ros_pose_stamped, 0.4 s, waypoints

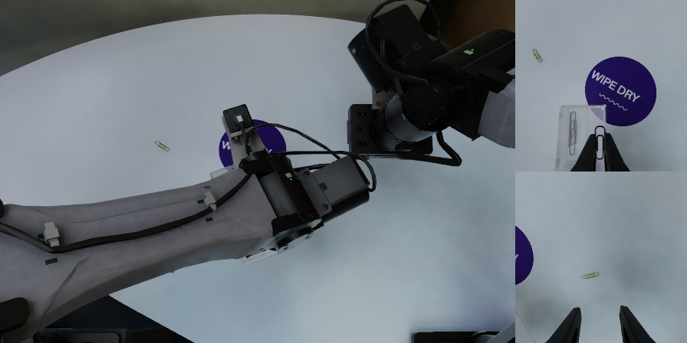R 298 -157 108, 25 0 -97, -1 -100 0, 38. L 261 29 81, 61 22 -76, 35 -94 0, 9. Camera 60 13 599, 37 0 -93, 0 -100 0
right_pose: {position: {x: 0.2980, y: -0.1573, z: 0.1082}, orientation: {x: 0.992, y: -0.003, z: 0.125, w: 0.001}}
right_gripper: {position: 0.0377}
left_pose: {position: {x: 0.2611, y: 0.0289, z: 0.0808}, orientation: {x: -0.924, y: -0.165, z: -0.339, w: 0.060}}
left_gripper: {position: 0.0090}

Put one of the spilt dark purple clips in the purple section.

right_pose: {position: {x: 0.2981, y: -0.1575, z: 0.1084}, orientation: {x: 0.992, y: -0.003, z: 0.125, w: 0.001}}
right_gripper: {position: 0.0378}
left_pose: {position: {x: 0.2589, y: 0.0344, z: 0.0561}, orientation: {x: -0.926, y: -0.168, z: -0.333, w: 0.064}}
left_gripper: {position: 0.0047}
